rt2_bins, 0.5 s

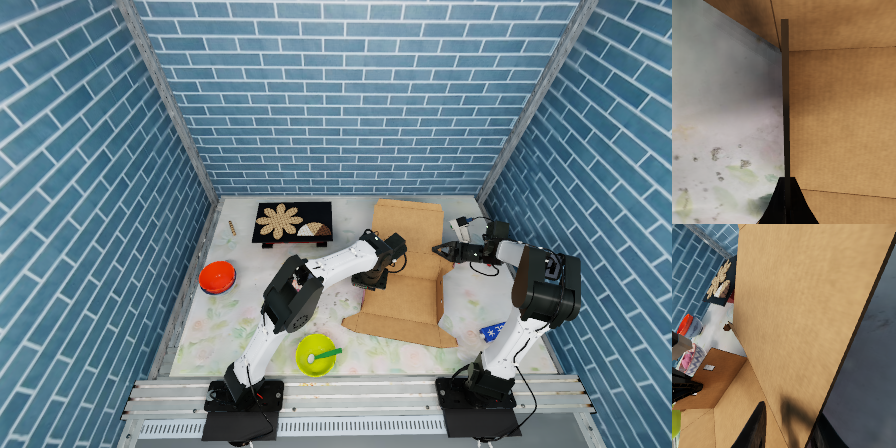R 407 -280 106, 44 78 -44, 47 -62 -63, 30. L 294 -35 73, 16 2 -99, -22 -97 -5, 2. Camera -135 77 889, 64 -2 -77, -1 -100 1

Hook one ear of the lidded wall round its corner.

0 98 133 129 89 76 147 172 128 128 128 127 128 129 255
